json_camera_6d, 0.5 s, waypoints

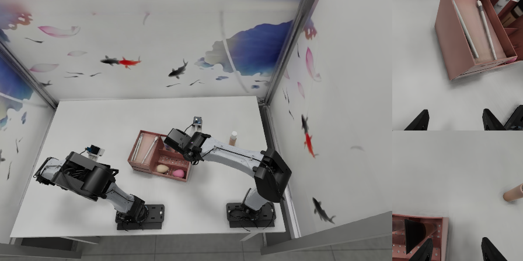R 6 51 936, 12 -14 98, 99 12 -11, 56. L -354 164 935, 62 -8 78, 78 21 -59, 60. Camera 990, -2 -52 -85
{"right": {"position": [0.006, 0.051, 0.936], "rotation": [0.101, -0.984, -0.150, 0.987, 0.118, -0.106], "gripper": 0.056}, "left": {"position": [-0.354, 0.164, 0.935], "rotation": [0.118, -0.975, -0.187, 0.778, 0.208, -0.593], "gripper": 0.060}}

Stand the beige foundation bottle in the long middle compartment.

{"right": {"position": [0.135, 0.082, 0.981], "rotation": [0.323, -0.911, -0.256, 0.881, 0.389, -0.271], "gripper": 0.056}, "left": {"position": [-0.354, 0.164, 0.935], "rotation": [0.120, -0.975, -0.188, 0.778, 0.210, -0.593], "gripper": 0.060}}
